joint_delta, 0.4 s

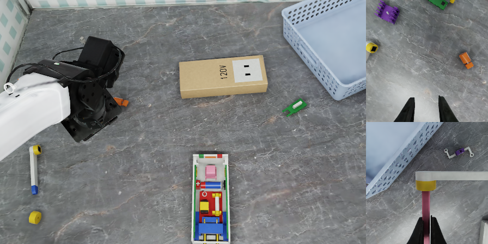R joints -2 93 62 -36 7 18, 366 -339 92, 36 -14 -92, -36 -93 0, 9. L joints -18 93 63 -49 -22 -57, 324 269 99, 27 31 -91, 69 -72 -3, 31. Camera -1 5 713, 47 11 -88, 6 -99 -9

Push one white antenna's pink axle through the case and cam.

R595465541473543402494 L538504495479584644502
